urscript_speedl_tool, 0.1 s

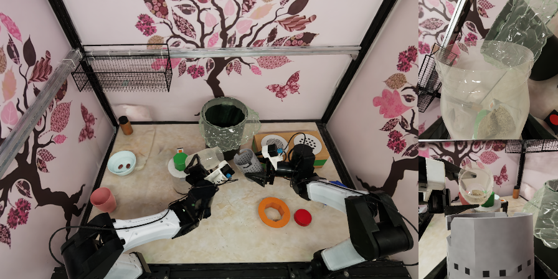R 139 685 455, -97 10 21, 21 3 98, 76. L -31 661 450, -1 8 100, 53 84 -6, 74. Camera 905, -1 76 65, 100 1 0

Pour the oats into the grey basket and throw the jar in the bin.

speedl(in_tool([0.002, -0.004, 0.000, 0.00, 0.00, 0.00]), a=5) # right
rq_move(158) # right
speedl(in_tool([0.023, -0.071, 0.042, -0.06, 0.04, 0.61]), a=5) # left
rq_move(163) # left
